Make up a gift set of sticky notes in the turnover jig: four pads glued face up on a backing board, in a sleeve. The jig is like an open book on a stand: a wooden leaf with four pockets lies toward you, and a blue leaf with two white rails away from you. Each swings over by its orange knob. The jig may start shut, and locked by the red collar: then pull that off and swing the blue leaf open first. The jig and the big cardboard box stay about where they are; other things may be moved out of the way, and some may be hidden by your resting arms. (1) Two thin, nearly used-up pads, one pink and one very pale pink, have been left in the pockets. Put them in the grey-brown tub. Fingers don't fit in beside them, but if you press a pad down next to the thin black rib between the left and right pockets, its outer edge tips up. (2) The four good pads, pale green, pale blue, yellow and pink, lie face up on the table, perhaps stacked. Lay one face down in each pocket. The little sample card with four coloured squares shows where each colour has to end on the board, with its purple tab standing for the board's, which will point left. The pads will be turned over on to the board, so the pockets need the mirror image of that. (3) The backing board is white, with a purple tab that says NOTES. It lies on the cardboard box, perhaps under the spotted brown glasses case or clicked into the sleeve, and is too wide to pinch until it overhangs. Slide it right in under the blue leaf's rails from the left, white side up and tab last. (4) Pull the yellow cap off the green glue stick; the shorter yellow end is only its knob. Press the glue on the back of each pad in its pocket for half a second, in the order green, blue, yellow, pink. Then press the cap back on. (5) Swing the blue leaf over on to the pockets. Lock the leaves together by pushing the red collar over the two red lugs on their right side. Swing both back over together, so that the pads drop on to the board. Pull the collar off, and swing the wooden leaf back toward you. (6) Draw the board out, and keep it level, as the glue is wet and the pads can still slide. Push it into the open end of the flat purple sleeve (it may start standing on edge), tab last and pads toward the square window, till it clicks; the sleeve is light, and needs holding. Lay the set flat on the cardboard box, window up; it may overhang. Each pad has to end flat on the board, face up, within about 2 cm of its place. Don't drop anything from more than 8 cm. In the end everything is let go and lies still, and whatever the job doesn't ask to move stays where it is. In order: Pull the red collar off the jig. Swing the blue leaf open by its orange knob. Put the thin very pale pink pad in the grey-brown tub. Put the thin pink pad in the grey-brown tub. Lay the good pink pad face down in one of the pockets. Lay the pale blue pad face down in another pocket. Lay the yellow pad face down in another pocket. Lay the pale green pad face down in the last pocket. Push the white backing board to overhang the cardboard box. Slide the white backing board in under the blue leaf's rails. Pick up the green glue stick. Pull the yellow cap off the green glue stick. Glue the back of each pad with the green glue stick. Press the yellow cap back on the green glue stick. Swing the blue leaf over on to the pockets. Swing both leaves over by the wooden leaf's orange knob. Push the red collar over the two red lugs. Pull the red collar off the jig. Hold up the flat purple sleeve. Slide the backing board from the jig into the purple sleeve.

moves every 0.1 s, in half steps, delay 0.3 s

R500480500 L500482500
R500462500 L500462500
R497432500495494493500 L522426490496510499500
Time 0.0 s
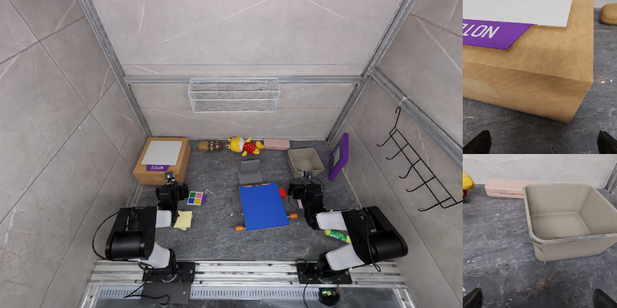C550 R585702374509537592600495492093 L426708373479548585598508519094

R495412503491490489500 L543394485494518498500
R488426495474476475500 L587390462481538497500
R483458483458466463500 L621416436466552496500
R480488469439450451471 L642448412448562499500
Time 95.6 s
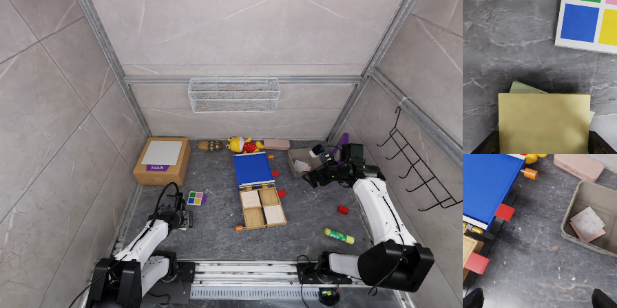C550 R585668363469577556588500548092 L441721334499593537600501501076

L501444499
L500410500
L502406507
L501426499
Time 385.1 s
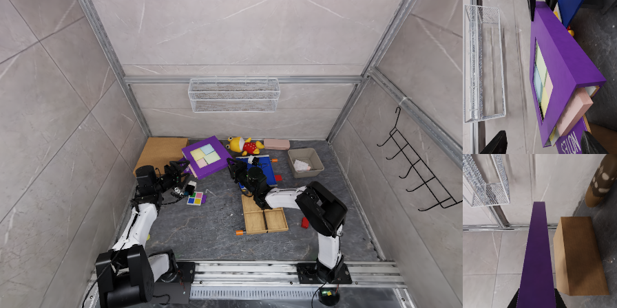C550 R496674386440503580501600498023 L453667371561526575486597478064

R491500492 L509496524501494501500
R493500493 L509494524501492501500
R494498495 L509490524503492500500
R496496496 L509488524503492500500
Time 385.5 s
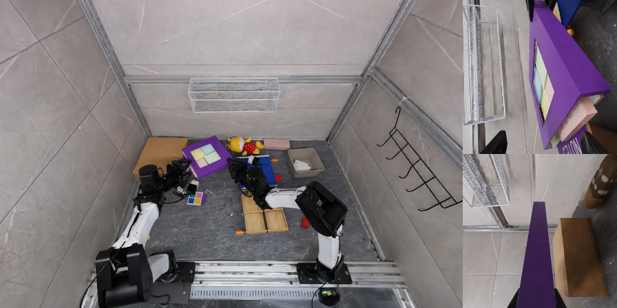C550 R496674386440503580502600498023 L455667372560526576485596478064

R494496495 L506488521503494500500
R496496496 L501488520503494500500
R496494496 L498488517503494500500
R494494495 L498488517503494500500
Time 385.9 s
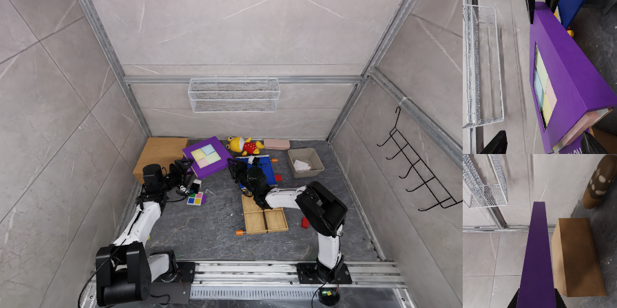C550 R496675386440504580502600497023 L457668373559527576485596478064

R496494496 L498488517504494501500
R496494496 L497488516504494501500
R496494496 L495488514
R497496497 L494490510
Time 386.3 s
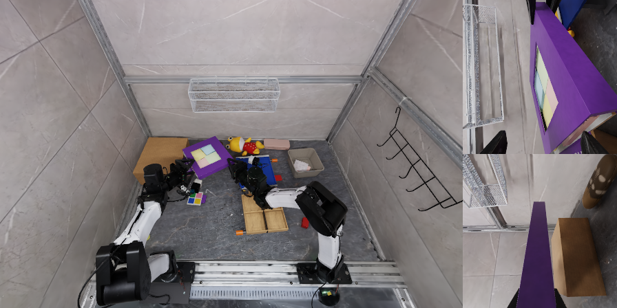C550 R496675386440504580502600497023 L458668373559526576486596478064

R499496499 L496490507
L496492504
L499494501
L499494501
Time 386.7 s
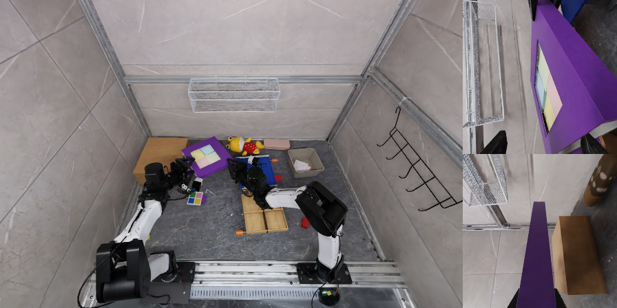C550 R495674386439503579502600497023 L458668375558527577486596478064

hold
hold
hold
hold
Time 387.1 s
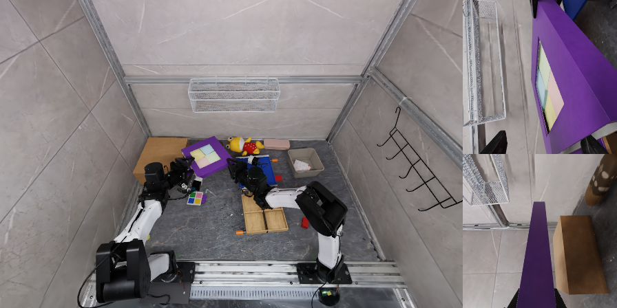C550 R495674386439503579501600497023 L458667375557526578486597479064

hold
L499498499
L497498497
L491496492
L485494487
L473490479
R503502503 L466488470
R507504507 L455476460
R509506508497506497490 L450466451500508503500
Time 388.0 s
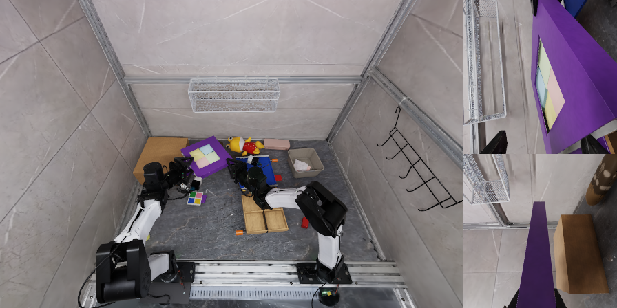C550 R495674385438502579501600498023 L456667375557526578486597478064

R510510509497506497490 L445450438506502500500
R509514508496506496490 L449436425512498495500
R506524508495504493490 L460424409526486488500
R503528505494504492490 L467418401533476484500
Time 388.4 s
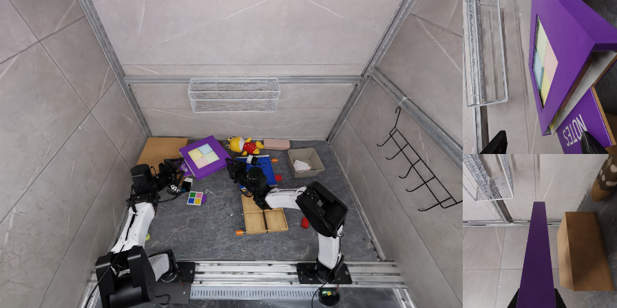C550 R494671384437500578499600499023 L446663372553526581487597477064

R497528503494502492490 L479436415530476481529
R493528505494502492490 L482444436526480483529
R483528504494500492490 L491464465518490486515
R476526506495500493490 L496488483506498490500
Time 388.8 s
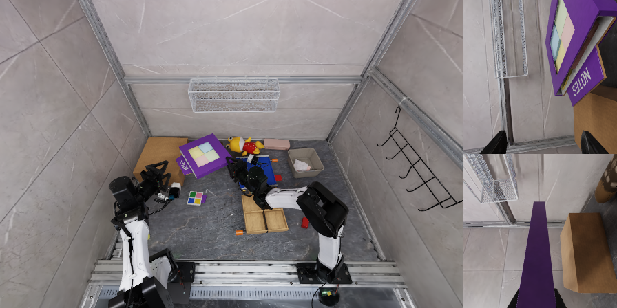C550 R495670385438498579497600500023 L436652359542513590493599489071

R462530507495500493490 L504498493502502494500
R451542504494500492490 L505498494
R437556505492500491490 L505500494
R431566506491500489490 L505500494
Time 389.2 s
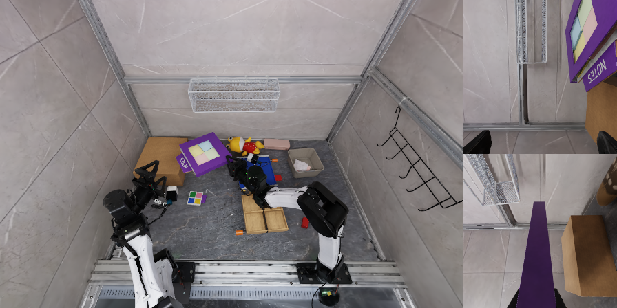C550 R494668386439497580496600501023 L433645353535503594499600498093

R424568507489500488490 L505500494
R420564509491500489490 L504500496
R416560511491502489490
R413562511492502491490
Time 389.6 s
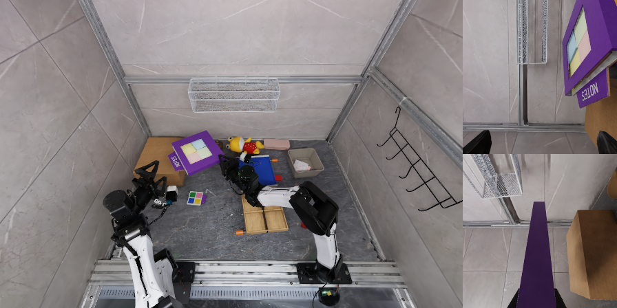C550 R485668386439496579495600502023 L433646353535502594500600498093

R413566511491502489490
R414570509491502486490
R416572511491502486490
R416572511491502486490
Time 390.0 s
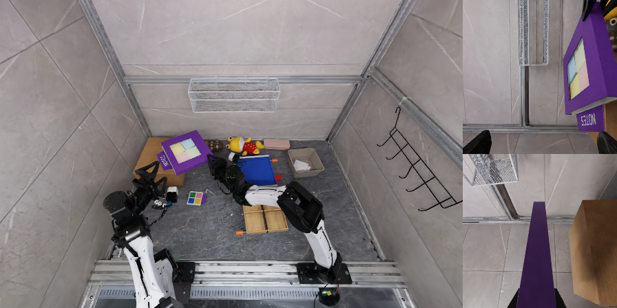C550 R471668388439494579493600502023 L434645352536501593500600499093

R417576509491502486490
R421580508489502485490
R434584505491502484490
R445586505491502484490
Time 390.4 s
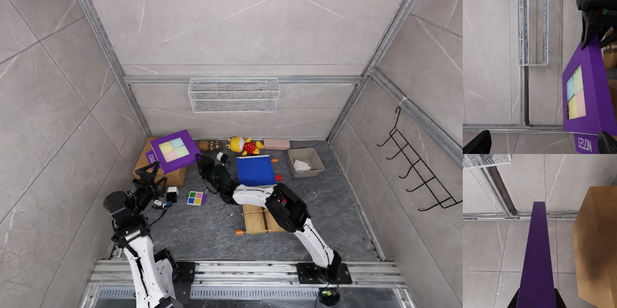C550 R459669389440493579492600503023 L434645352536501593500600499093

R454586504491502484490
R458588505491502484490
R465588504492500485490
R467590501492500485490
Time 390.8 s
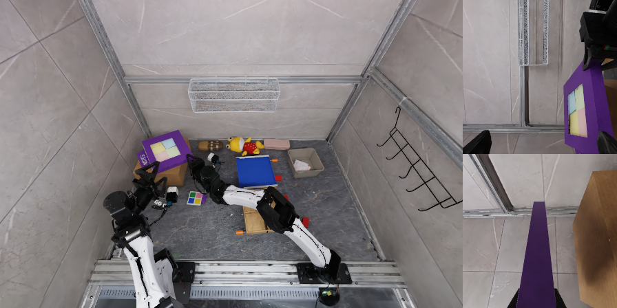C550 R448671390440493580492600503023 L434645352536501593500600499093

R473592500492498485490
R477592499492498485490
R481592497493498486490
R484592497493498486490
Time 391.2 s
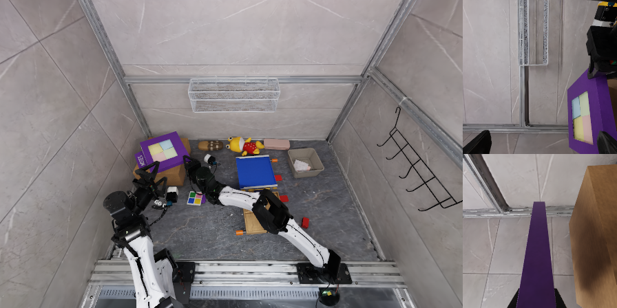C550 R444674391441493581492600502023 L434645352536501593500600499093

R486586495495498488490
R488578495495498490490
R490570494497498492490
R490564494498498493490
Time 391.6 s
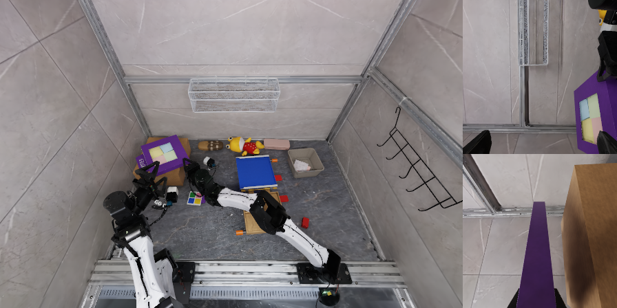C550 R442680392441496581494600501023 L434645352536501593500600499093

R490562494498498493490
R490566494498498493490
R490562494498498493490
R490558494498498493490
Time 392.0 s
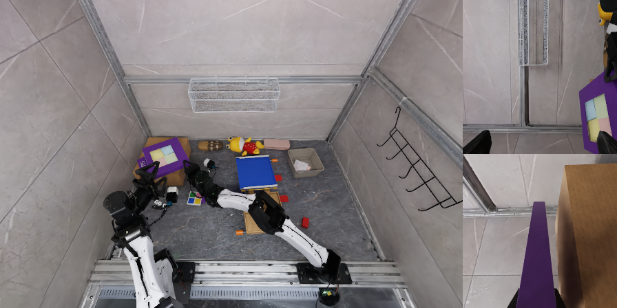C550 R442684392441497581495600500023 L434645352536501593500600499093

R490554494498498493490
R491548492498498493490
R493546493498498493490
R493548493498498493490
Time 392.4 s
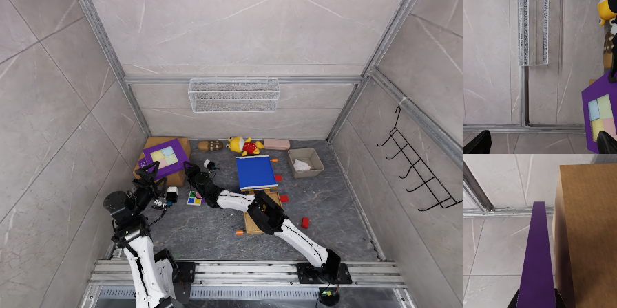C550 R442686392441498581496600500023 L434645352536501593500600499093

R493544493498498493514
R494536495498498493500
R497516497
R500510500498500496491
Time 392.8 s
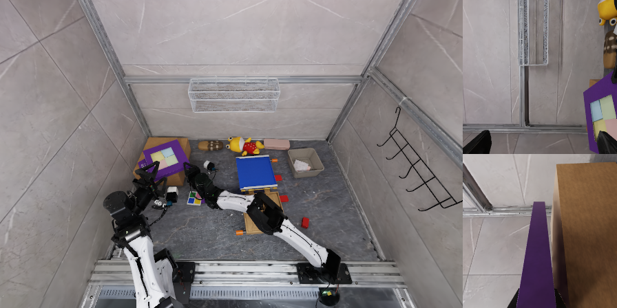C550 R442689391441498581496600500023 L434645352536501593500600499093

R500512500497500495514
R500516500498500493518
R500514500498500493512
R500516500498500493500
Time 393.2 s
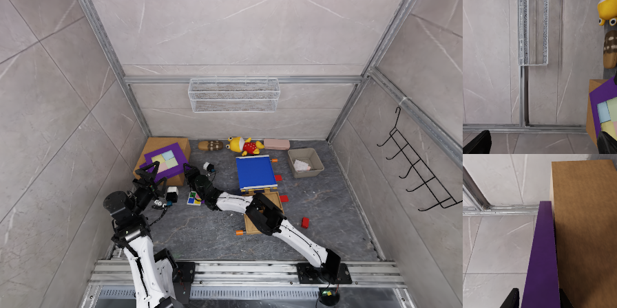C550 R441690391441497581496600500034 L434645352536501593500600499093

R501520501495500493500
R501520501495500493500
R501520501495500493500
R501518501497500495500
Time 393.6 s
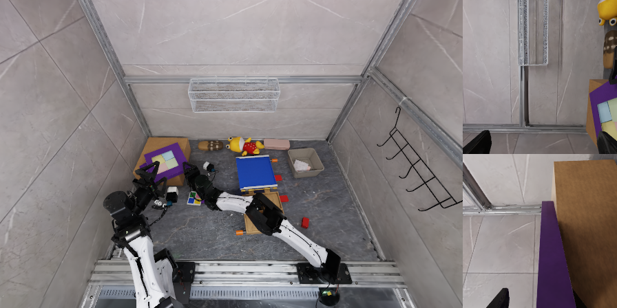C550 R441689391441497581496600501049 L434645352536501593500600499093

R505514497
R508510491
R520510478
R527494463
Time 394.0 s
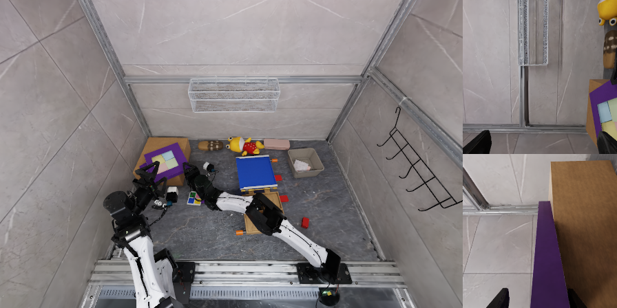C550 R441690391441498581497600500049 L434645352536501593500600499093

R531466453503500505500
R532466448
R526466459503500505500
R521466470503502508500
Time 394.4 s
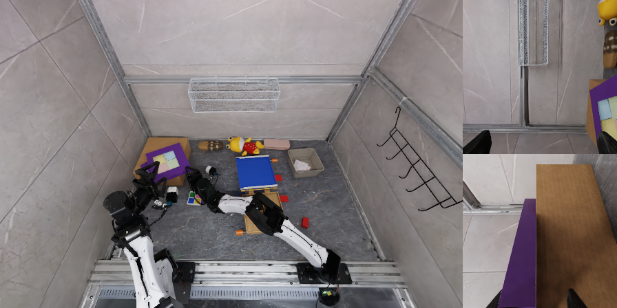C550 R444696388441502580501600498049 L434645352536501593500600499093

R513462485505502510500
R511454494506502511500
R507448498506502511500
R507446498506502511500
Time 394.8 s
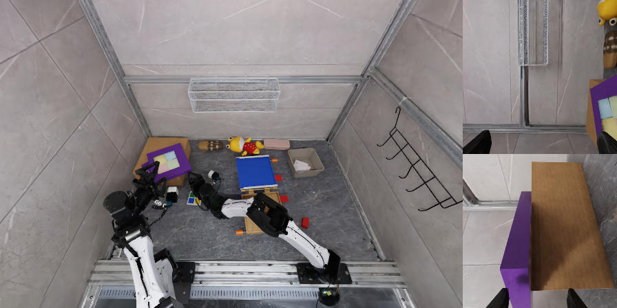C550 R448698381440505580503600496049 L434645352536501593500600499093

R507448498506502511500
R507448498506502511500
R506452500505502510500
R503468500503500505500
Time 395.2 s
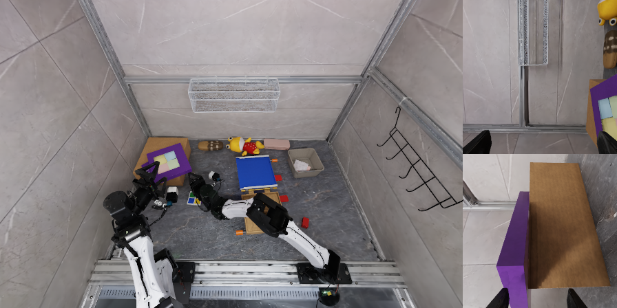C550 R448698381440505580503600497049 L434645352536501593500600499093

R500492500
R500510500
R500520500
R500518500
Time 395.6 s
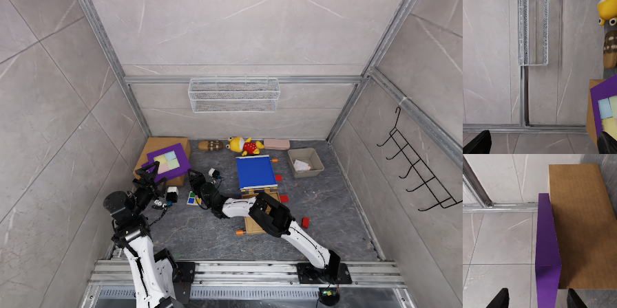C550 R449690381441499581498600500049 L434645352536501593500600499093

R500514500
R499512501
R499512501
R499512501
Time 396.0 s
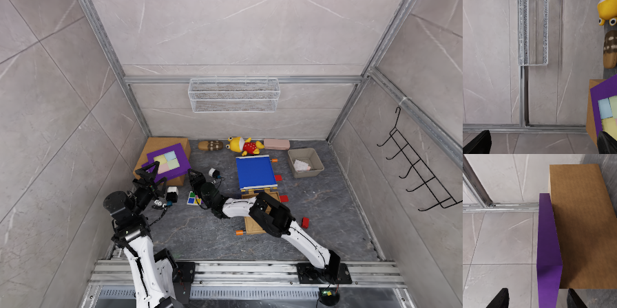C550 R449690381441499581498600500049 L434645352536501593500600499093

R499512501
R499510501
R500510500
R500508500
R500508500
R499506501
R505496497
R511486494
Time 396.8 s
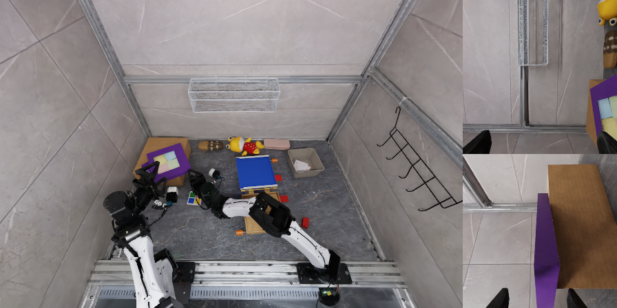C550 R449691381441500581499600499049 L434645352536501593500600499093

R523460483
R535422475
R539376462501498496500
R540346452505496491500
R545356431502490470500
R553388413498486451500
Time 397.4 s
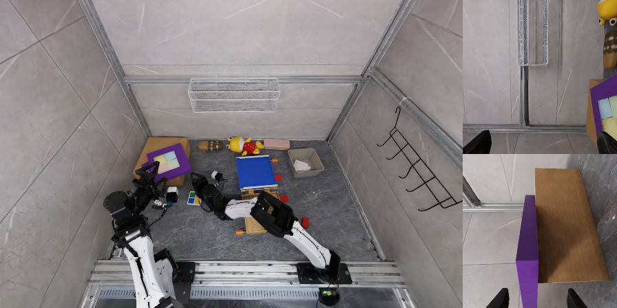C550 R453693378441506580505600496049 L434645352536501593500600499093

R570436397494482431460
R585468389491480420460
R602500385491478414469
R614518387491476414489
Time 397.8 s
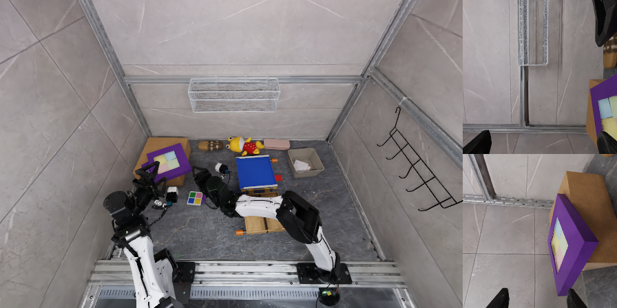C550 R460669368439512578517599498040 L434645352536501593500600499093

R625536389491474417500
R632542393491474420500
R637546397491474425500
R640546399492474431500
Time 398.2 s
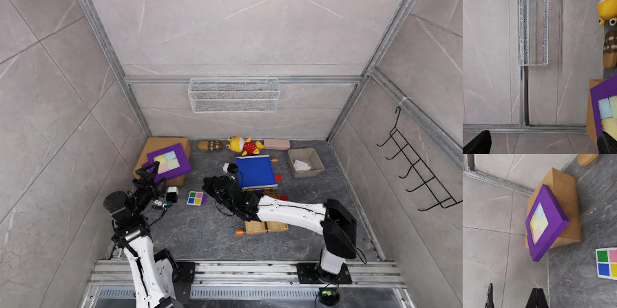C550 R474663351440537571551586499000 L434645352536501593500600499093

R643550402492472434500
R644550406492472437500
R645554412492472440500
R648556415491474441500
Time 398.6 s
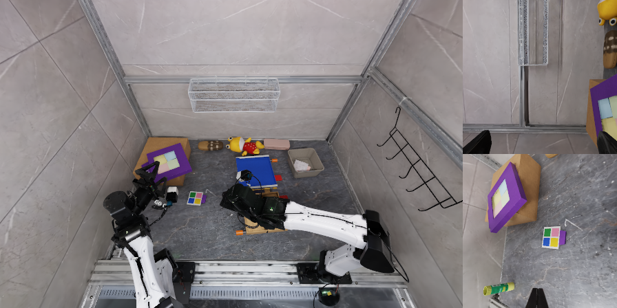C550 R494667336448558562577564504000 L434645352536501593500600499093

R649560419492474442500
R650560421491474444500
R651562426490472445500
R652562428490472445500
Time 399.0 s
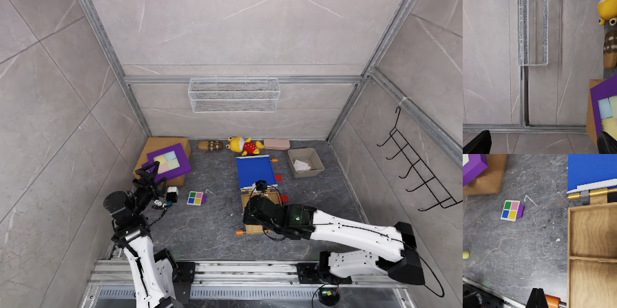C550 R515673323458573553590541514000 L434645352536501593500600499093

R648564433490474448500
R642566436490474451500
R612564455492480461500
R582562471494486468500
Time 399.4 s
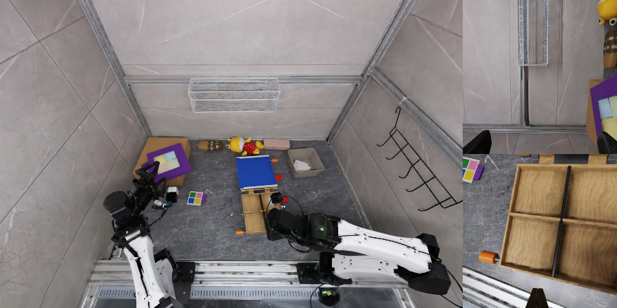C550 R536681312471584546595519525000 L434645352536501593500600499093

R545558489494490479500
R521552500496494489500
R507548507
R497540513
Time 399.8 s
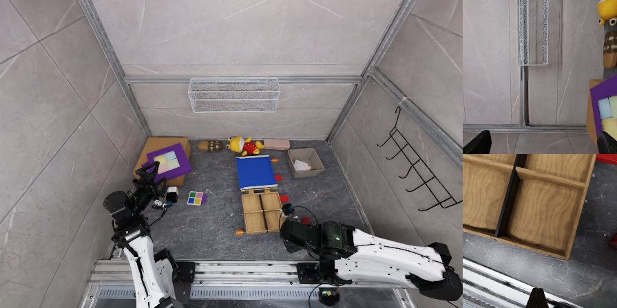C550 R552690306482589541594504534000 L434645352536501593500600499093

R494528510
R492518509
R492508506
R496504504
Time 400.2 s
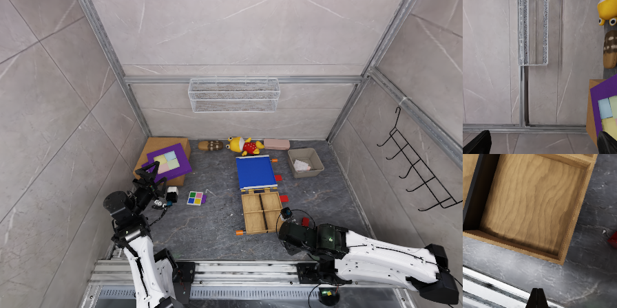C550 R554698306486591539593499536000 L434645352536501593500600499093

R500504503
R503504503
R503504503
R504504501
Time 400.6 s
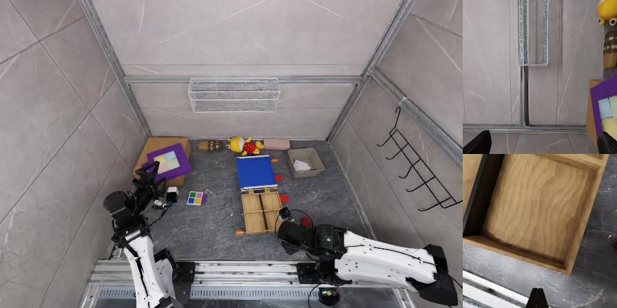C550 R553699307484591539593501537000 L434645352536501593500600499093

R503502500
hold
hold
hold
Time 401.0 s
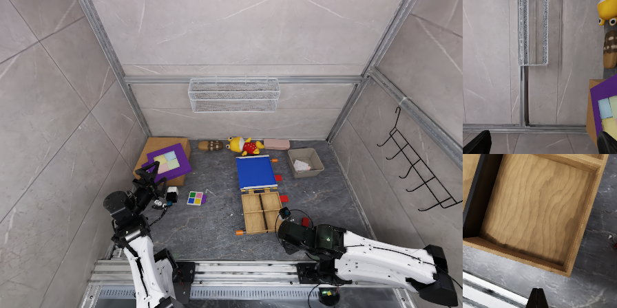C550 R553699307484591539593501537000 L434645352536501593500600499093

R500502503
R499502507
R497502516
R494502522
R491502522503498500500
R488500519
R487498518504494501500
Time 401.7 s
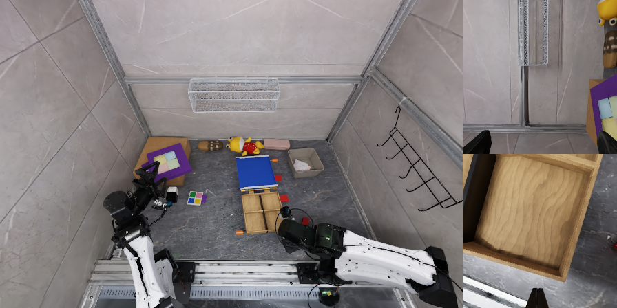C550 R553700309484591539594501535000 L434645352536501593500600499093

R488498516504496501500
R488496516503496503500
R487496521506498502500
R485494526507498504500
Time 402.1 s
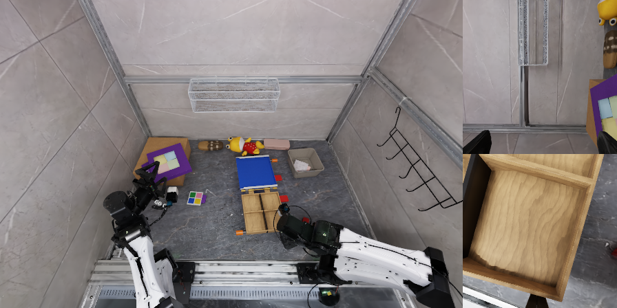C550 R553700312485591540594500535000 L434645352536501593500600499093

R483492531510498504500
R481488537513500506500
R480486541516500506500
R479484545519502506500
